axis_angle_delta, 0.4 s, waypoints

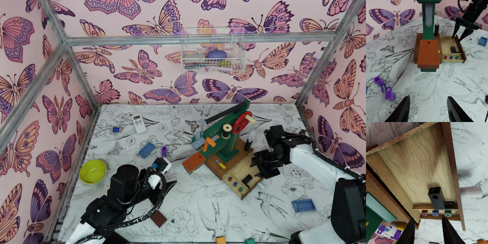R 290 -210 83, 15 28 -95, -92 -32 -24, 34. L 202 127 212, 58 -69 -44, -77 -64 -1, 50. Camera -108 70 880, 64 1 -77, 0 -100 -2

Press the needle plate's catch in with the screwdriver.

right position: 3.0 -1.0 4.0; rotation: 0.80 0.12 -0.58 20.1; gripper: 4.2
left position: 0.1 0.0 0.0; gripper: 5.0
